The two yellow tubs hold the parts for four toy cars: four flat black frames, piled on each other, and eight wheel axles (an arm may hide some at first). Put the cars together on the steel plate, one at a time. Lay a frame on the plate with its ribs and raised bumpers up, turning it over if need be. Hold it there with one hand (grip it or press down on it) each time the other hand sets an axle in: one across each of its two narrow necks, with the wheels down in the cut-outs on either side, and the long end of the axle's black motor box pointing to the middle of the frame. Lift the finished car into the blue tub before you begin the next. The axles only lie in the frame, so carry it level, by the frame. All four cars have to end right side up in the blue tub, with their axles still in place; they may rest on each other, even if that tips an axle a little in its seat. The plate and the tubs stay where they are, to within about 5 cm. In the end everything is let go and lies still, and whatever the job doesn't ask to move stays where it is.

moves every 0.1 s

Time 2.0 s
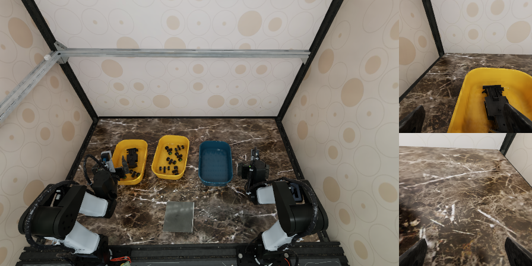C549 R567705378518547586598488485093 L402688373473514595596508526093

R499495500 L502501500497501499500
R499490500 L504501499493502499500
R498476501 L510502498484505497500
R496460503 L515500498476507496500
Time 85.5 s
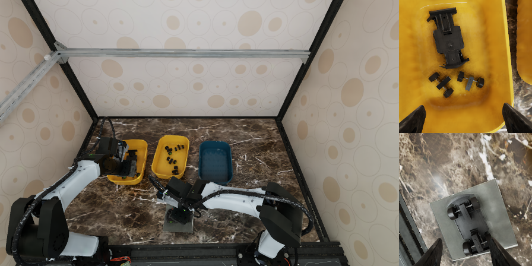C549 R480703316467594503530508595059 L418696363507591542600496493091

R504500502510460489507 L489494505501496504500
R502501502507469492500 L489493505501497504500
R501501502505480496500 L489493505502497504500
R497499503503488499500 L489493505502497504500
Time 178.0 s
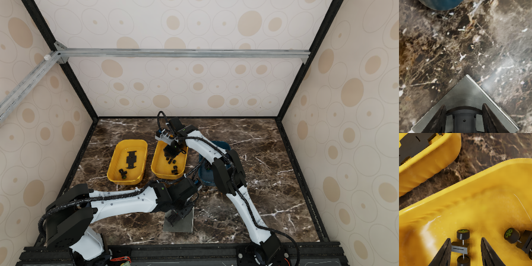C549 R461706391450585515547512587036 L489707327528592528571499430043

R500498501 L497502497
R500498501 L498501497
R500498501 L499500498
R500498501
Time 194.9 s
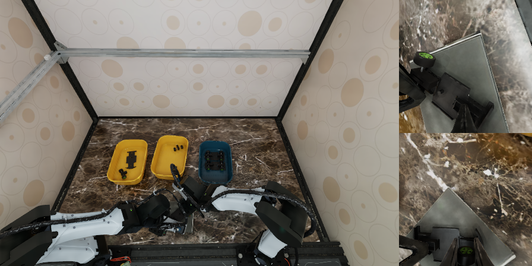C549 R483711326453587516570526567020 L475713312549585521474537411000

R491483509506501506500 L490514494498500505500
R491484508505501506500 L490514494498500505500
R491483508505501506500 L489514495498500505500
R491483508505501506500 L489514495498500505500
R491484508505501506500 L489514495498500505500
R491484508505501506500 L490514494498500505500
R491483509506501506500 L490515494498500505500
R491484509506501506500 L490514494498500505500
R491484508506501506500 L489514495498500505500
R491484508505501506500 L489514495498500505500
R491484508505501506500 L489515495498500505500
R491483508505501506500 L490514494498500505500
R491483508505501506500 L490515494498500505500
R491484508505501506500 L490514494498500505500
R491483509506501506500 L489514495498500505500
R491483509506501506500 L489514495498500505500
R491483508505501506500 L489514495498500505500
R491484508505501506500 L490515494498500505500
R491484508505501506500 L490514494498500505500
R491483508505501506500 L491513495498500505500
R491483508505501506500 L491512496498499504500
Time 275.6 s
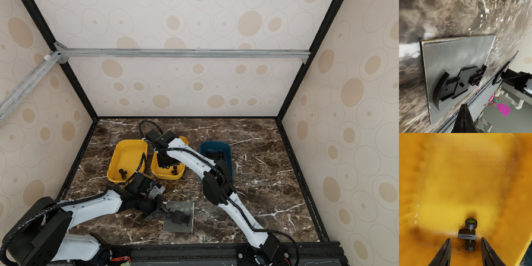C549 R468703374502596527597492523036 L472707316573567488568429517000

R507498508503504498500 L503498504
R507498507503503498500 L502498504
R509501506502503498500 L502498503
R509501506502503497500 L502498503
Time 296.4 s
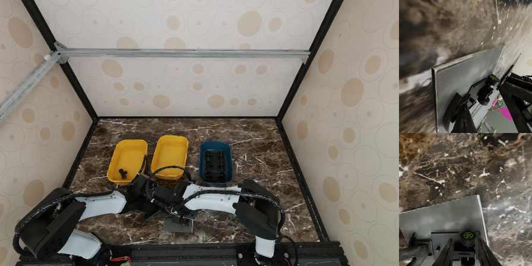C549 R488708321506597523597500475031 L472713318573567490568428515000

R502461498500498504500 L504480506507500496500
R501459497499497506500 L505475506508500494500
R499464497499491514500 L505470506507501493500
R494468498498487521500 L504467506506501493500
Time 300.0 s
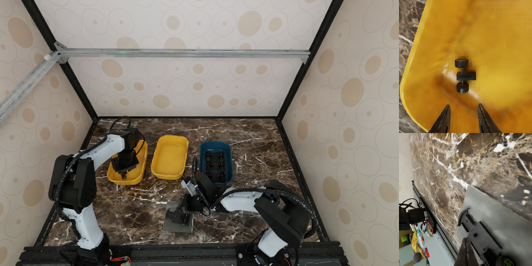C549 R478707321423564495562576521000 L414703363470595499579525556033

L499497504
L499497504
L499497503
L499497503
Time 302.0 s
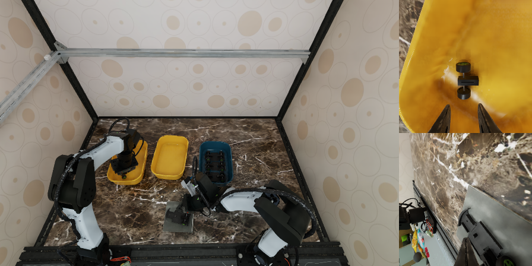C549 R478707321423563495561576521000 L412706363470595500579525557033

L496515499
L496516500
L496517500
L497517500
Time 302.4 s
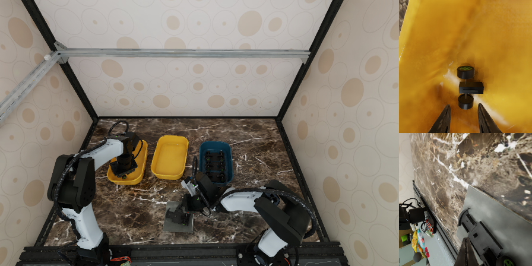C549 R478707321423563495561576521000 L411709363470595500578524558033

L498514501
L499510501
L500507501
L500505500
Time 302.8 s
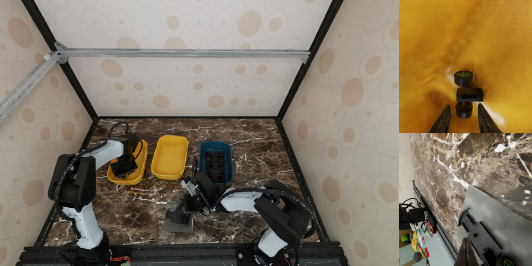C549 R478707321423563495561576521000 L410711363470595501578524558033

L500505499
L500504498
L500504497
L500504497
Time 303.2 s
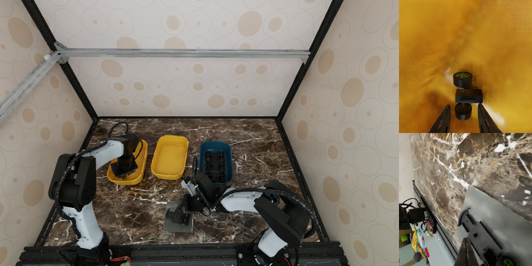C549 R478707321423563495561576521000 L410712363470595501578524558033

L500503498
L500503498
L500502498
L500502498
L500502498
L500502498
L500502498
L500502498
L500502499
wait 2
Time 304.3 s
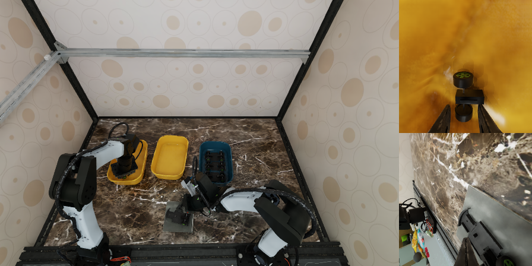C549 R478707321423563495561576521000 L410713363470595500578524557033

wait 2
R500502500 L500500500500500500495
R500503500 L500500500500500500495
R499507500 L500500500500500500493
R498509501 L500500500500500500493
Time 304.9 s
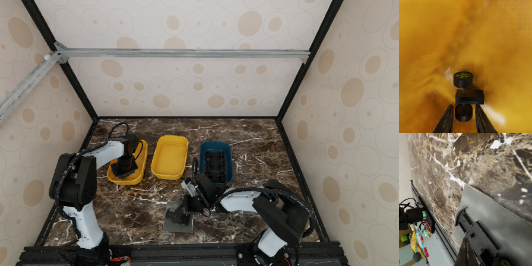C549 R478708320424564494562576520000 L410713363470595500578524557027

R497510502 L500500500500500500493
R496511502 L500500500500500500493
R496509503 L500500500500500500493
R496507503 L500500500500500500493
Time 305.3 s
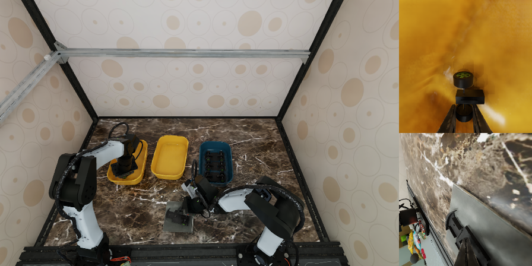C549 R478713320424564493562576520000 L410713363470595500578524557020

R496503503 L501495500500500500495
R499504502 L502491501500500500495
R500504501 L505478503500500500506
R501504501 L507465505
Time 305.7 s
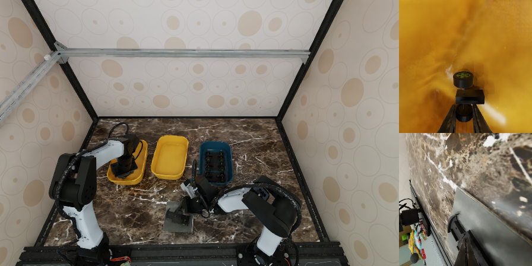C549 R477713321422562494560577521000 L410711363470595499578525557020

R503506500500501498500 L511448508
R504508499500501497500 L512437507
R506511498499502495500 L519436498501502499500
R508514497498502494500 L523439488500504498500
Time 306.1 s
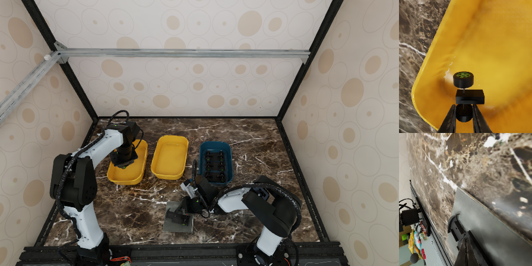C549 R477713321422562494560577521000 L414696368470595502579524556020

R509515497498502493500 L533455470499510496500
R511517497497502492500 L541466459500514494500
R511517497497502492500 L552480448501520492500
R510517497497502492500 L559492440501524490500
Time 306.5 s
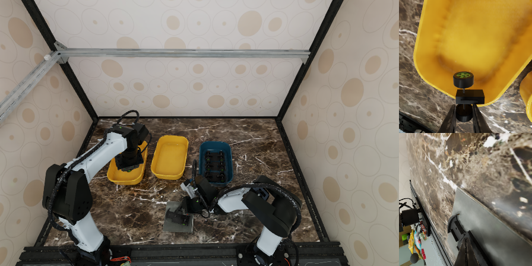C549 R477713321422562494560577521000 L426689356472596505588523542020

R510517496497502492500 L560500442501525488500
R510517496497502492500 L560502449503524487500
R510517496497502492500 L562503452504524485500
R510517496497502492500 L565504450504525485500
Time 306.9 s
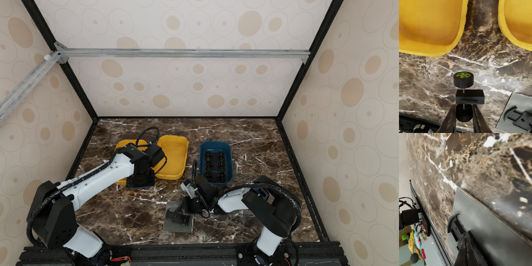C549 R477713321422562494560577521000 L443692337481598511598517513020

R511517497497502492500 L567504447504525484500
R510516497497502493500 L567504447503524483500
R510516496497502493500 L560509454502519484500
R510516496497502493500 L553513460501516485500
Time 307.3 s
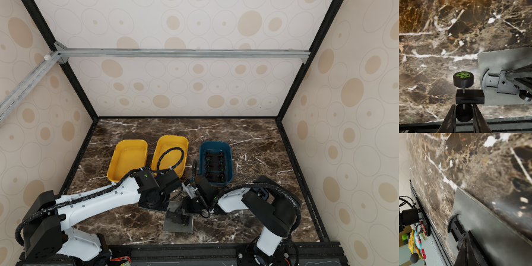C549 R477713321422562494560577521000 L461696320494598516598509484020

R510516496497502493500 L540519473501509487500
R510516496497502493500 L531522483501505489500
R510516496497502493500 L522521493500501490500
R510516496497502493500 L518520497500500492500
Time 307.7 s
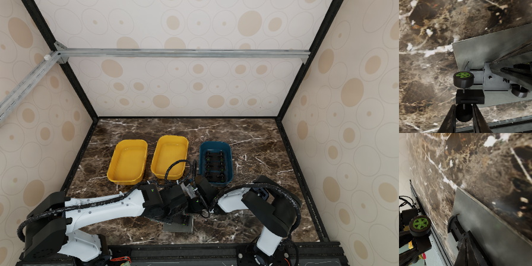C549 R477713321422562494560577521000 L466703315499598517597505477020

R510516496497502493500 L516514498500499493500
R510516496497502493500 L515508498499499493500
R510516496497502493500 L513502497499500493500
R510516496497502493500 L512499497499500494500
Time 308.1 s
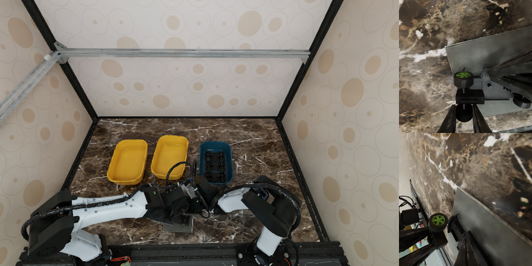C549 R477713321422562494560577521000 L467708315501598518597503477020

R510516496497502493500 L510499496499500495500
R510516496497502493500 L509498496499500495500
R510516496497502493500 L508498495498500496500
R510516496497502493500 L508498495498500496500
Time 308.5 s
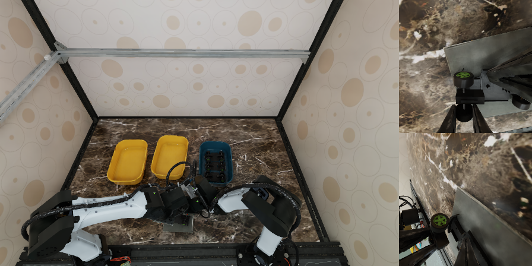C549 R477713321422562494560577521000 L468708316502598518597503477020

R510516496497502493500 L508497495498500496500
R510516496497502493500 L508498495498500496500
R510516496497502493500 L508498495498500496500
R511516496497502492500 L508497495498500496500
R510516496497502493500 L508498495498500496500
R510516496497502492500 L508498495498500496500
R510516496497502492500 L508498495498500496500
R511516496497502493500 L508497495498500496500
R511516497497502493500 L508497495498500496500
R511516497497502492500 L507497496499500496500
R510516496497502492500 L507497496499500496500
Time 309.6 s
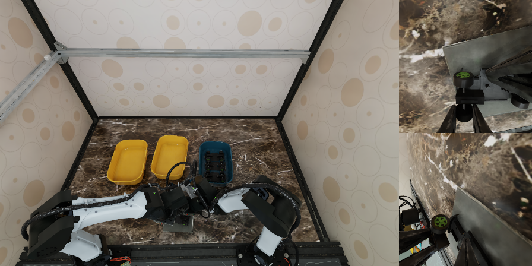C549 R477713321422562494560577521000 L468708315502598518597502477020

R510516496497502493500 L507497496499500497500
R511516496497502493500 L506497496499500497500
R511516496497502492500 L506497496499500497500
R510516496497502492500 L506498497499500497500
R510516496497502492500 L506497497499500497500
R511516496497502493500 L506497497499500497500
R511516497497502493500 L506497497499500497500
R511516497497502492500 L506497497499500497500
R510516496497502492500 L506499497499500497500
R510516496497502492500 L506500497498500497500
R510516496497502493500 L506502498
R511516497497502493500 L505504498
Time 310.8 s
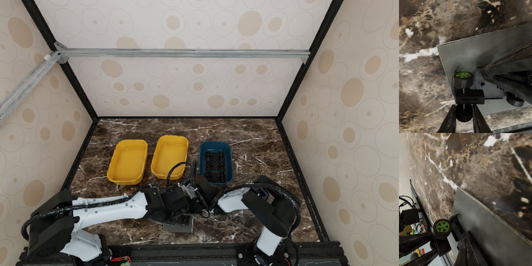C549 R477713321422562494560577521000 L469708315504598517597500477020

R511516497497502492500 L505507499498500499500
R510516496497502492500 L504509499
R510516496497502493500 L502508498
R510516496497502493500 L501506499
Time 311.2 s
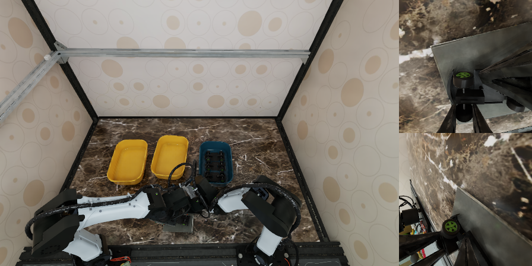C549 R477713321422562494560577521000 L470710314504599516597499477020

R511516496497502493500 L501504499
R511516496497502492500 L501503499
R510516496497502492500 L501502499
R510516496497502493500 L500502499
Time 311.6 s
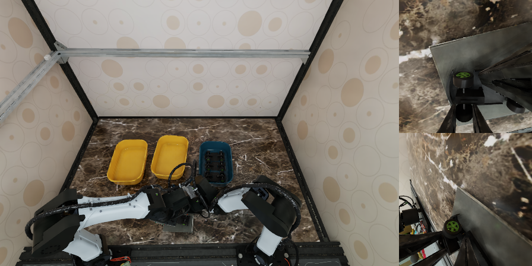C549 R477713321422562494560577521000 L470711314505599516597499477020

R511516496497502493500 L500502499
R511516496497502492500 L500502499
R510516496497502492500 L500502499
R510516496497502492500 L500502499
R511516496497502492500
R511516497497502492500
R511516497497502492500
R511516496497502492500
R510516496497502492500
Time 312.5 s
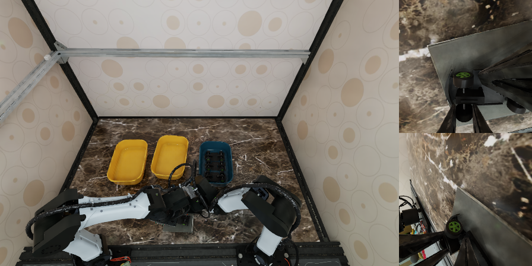C549 R477713321422562494560577521000 L471711314505599515597498477020

R510516496497502493500 L500500500500500501514
R511516496497502493500 L500500500500500501510
R511516496497502492500 L500500500500500500505
R510516496497502492500
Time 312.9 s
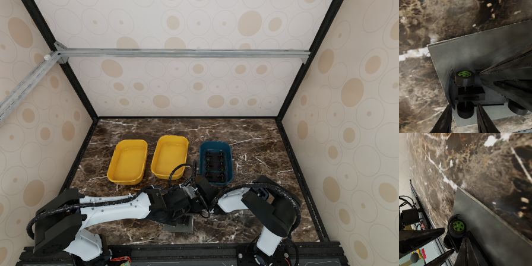C549 R477713321422562494560577521000 L470711314505599515597499477030

R510516496497502493500
R511516496497502492500
R511516497497502492500
R511516496497502492500
R511516496497502493500
R510516496497502493500 L500497500
R511516496497502492500 L500495500
R509513497498502494500 L500492500
R507510498499502495500 L500489500
R505505499500501497500 L500482500
R503500500501501498500 L501476501
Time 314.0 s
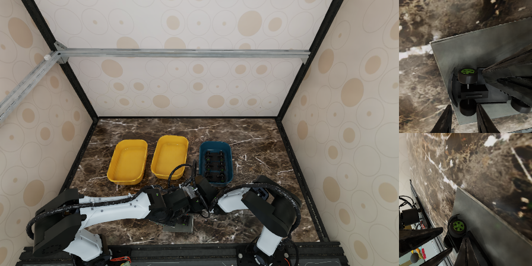C549 R477713321422562494560577521000 L469711314503599514597500477030

R501494502502501500500 L502468504
R499487503504501502500 L501465505
R499482505505501503500 L494465513503502499505
R498477505505501504500 L488466520504504499505
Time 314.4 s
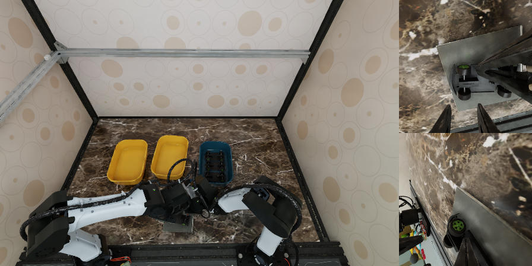C549 R477713321422562494560577522000 L470703316506599516597498477033

R498471505505501504500 L476466538507508499512
R498467505505501505500 L470465552510512498510
R500466505507499502514 L466464563513516497515
R500465504509497499507 L466464567515520497511
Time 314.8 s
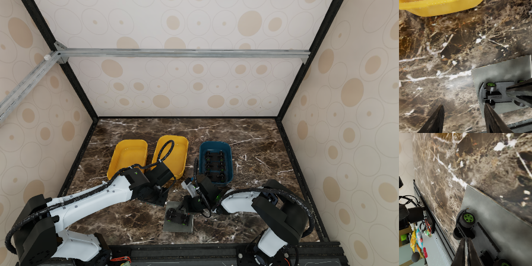C549 R479708320422562495560577524007 L458695331508597522596498474051

R500468503515491493510 L474466560515522497512
R498469502521485488505 L482468554515522496507
R499477498527477481521 L492472542513520496506
R501484492531471476516 L497475534512516496500
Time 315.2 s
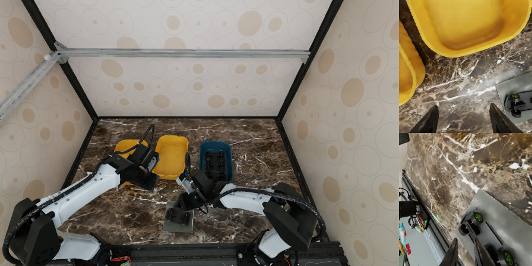C549 R478702322429570497563566541021 L449690344512595528593499462061

R505489490531467473521 L503479524509512497500
R509494491530466471513 L506483516507509497500
R511499493529463469521 L507485513506506497500
R513502492528461468515 L506488511505504497500
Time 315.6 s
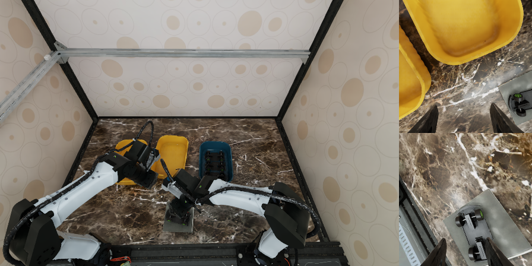C549 R476699318452588499552529580051 L449688347515594530589500454062

R513505494524464471515 L505488512505502497500
R514507495520468475508 L505488512506502498500
R512510499514478483506 L504488512506501498500
R509510501509486489500 L504488512506501498500
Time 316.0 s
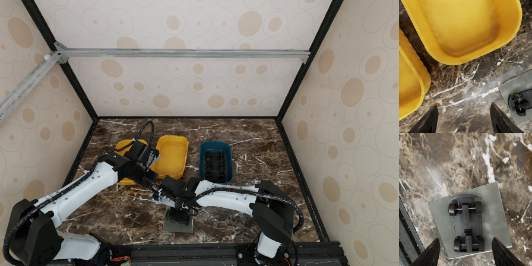C549 R479703316473596504528504596063 L449688347515594530589500454062

R504505502506492495500 L504488512505501498500
R501503501504496498500 L505488511505501497500
R500500500502498499500 L505488511505501497500
L504488512505501498500
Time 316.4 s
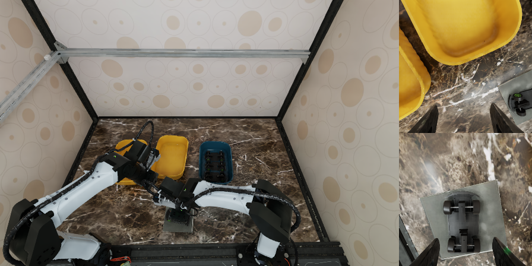C549 R480705317476597506524500597063 L449688347515594530589500454062

L504488512505501498500
R499498499 L504488512505501498500
R499498499 L504488512505501498500
R499498499 L504488512505501498500
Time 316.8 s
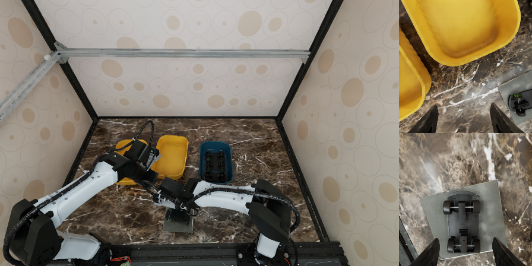C549 R480705317476597506524500597063 L449687348516594531589500454062

R499498499 L504490510505501498500
R499498499 L502494507503501499500
R499498499 L501498503
R499498499 L501499502
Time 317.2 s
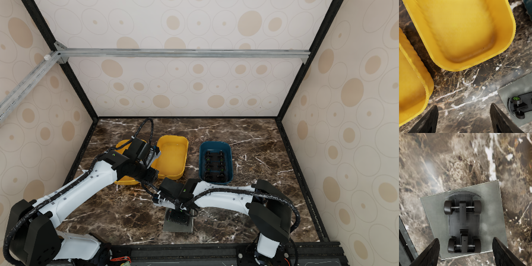C549 R480705317476597506523500597063 L450686350517593533588501453062

R499498500 L501499502
R500498501 L501499502
R500498501 L501499502
R500498501 L501499502
R500498501 L501499502
R499498501 L501499502
R500498500
R500498501
R500498501
R500498501
R500498501
R500498501
R500498501
R500498500
R500498500
R499500500
R499502500
R499507500
R498513499
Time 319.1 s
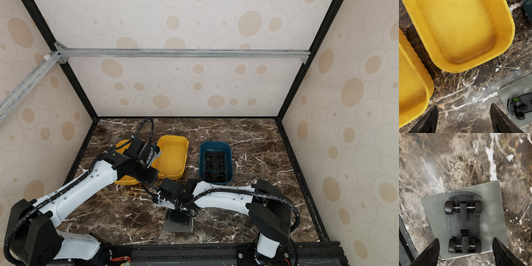C549 R480705317476597506523500597063 L450685350517593534588501453062

R498519499
R498524498
R498526498
R497525499
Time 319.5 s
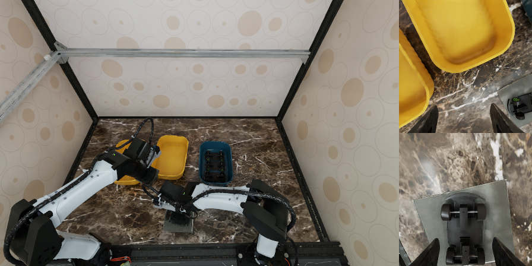C549 R480710317477597506523500597063 L450685350517593534588501453062

R497522499
R497520499
R497516499
R498514499
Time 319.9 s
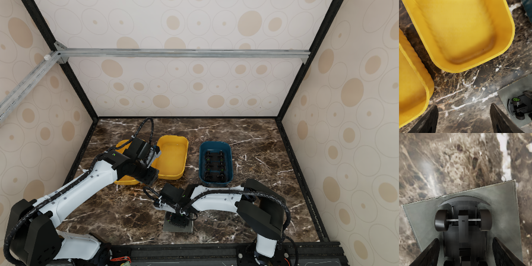C549 R480714317476597506523500597064 L450685350517593534588501453062

R498511499
R499510499
R500510498
R501510498
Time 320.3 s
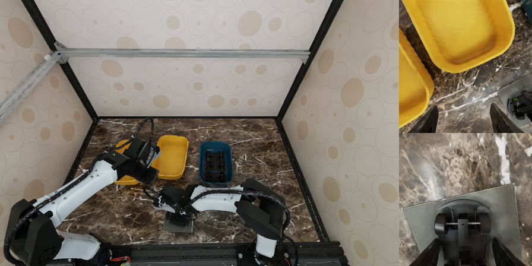C549 R479715317475597506523500597064 L450685350517593534588501453062

R501510497
R502510497
R502510497
R502510497
R502510497
R502510497
R502510497499501499495
R502510497499500499495
R502509498500500499493
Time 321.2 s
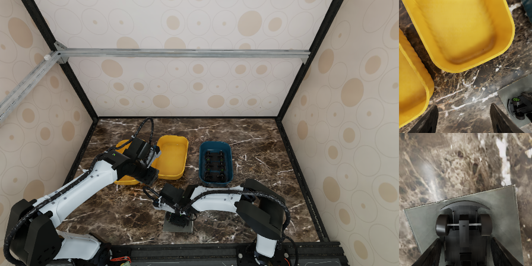C549 R478715317474596506523500597059 L450685350517593534588501453062

R503509498500500498493
R504509498500500498493
R505509499500501497493
R505510499500501497493
